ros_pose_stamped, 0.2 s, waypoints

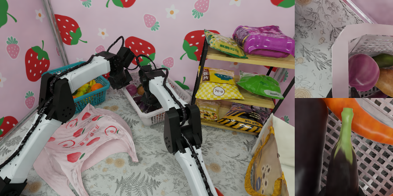R 536 -29 33, 43 -1 -90, -22 -97 -9, 32. L 584 148 95, 53 14 -83, 60 -76 26, 18. Camera -106 -143 615, 75 18 -63, 23 -97 0
right_pose: {position: {x: 0.5359, y: -0.0286, z: 0.0333}, orientation: {x: -0.968, y: 0.119, z: -0.220, w: 0.020}}
right_gripper: {position: 0.0318}
left_pose: {position: {x: 0.5841, y: 0.1481, z: 0.0948}, orientation: {x: 0.893, y: 0.347, z: 0.286, w: 0.033}}
left_gripper: {position: 0.0176}

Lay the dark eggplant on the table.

right_pose: {position: {x: 0.5373, y: -0.0292, z: 0.0551}, orientation: {x: -0.964, y: 0.120, z: -0.236, w: 0.031}}
right_gripper: {position: 0.0216}
left_pose: {position: {x: 0.5841, y: 0.1481, z: 0.0947}, orientation: {x: 0.892, y: 0.347, z: 0.287, w: 0.033}}
left_gripper: {position: 0.0129}
